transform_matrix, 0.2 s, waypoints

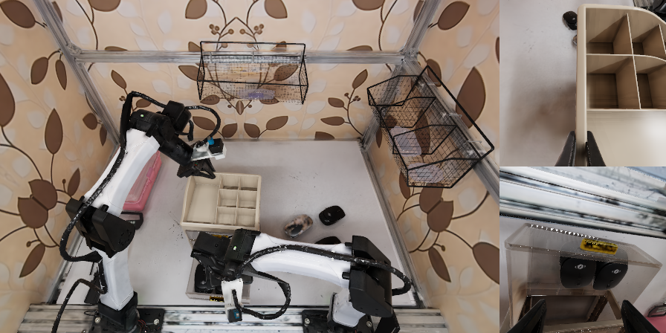R 89 19 118, 3 23 -97, -19 96 22, 73. L 334 63 278, -5 -63 -77, -100 7 0, 9. Camera -129 -58 883, 63 1 -78, 1 -100 -1
right matrix: -0.981 -0.190 0.034 0.089 -0.178 0.958 0.226 0.019 -0.076 0.215 -0.974 0.118; gripper: 0.073
left matrix: -0.058 -0.997 -0.047 0.334 -0.772 0.075 -0.632 0.063 0.633 0.000 -0.774 0.278; gripper: 0.009

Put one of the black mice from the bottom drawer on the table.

right matrix: -0.982 -0.186 0.011 0.089 -0.184 0.975 0.125 0.025 -0.034 0.121 -0.992 0.085; gripper: 0.074
left matrix: -0.060 -0.997 -0.048 0.334 -0.771 0.077 -0.632 0.064 0.634 -0.001 -0.774 0.278; gripper: 0.003
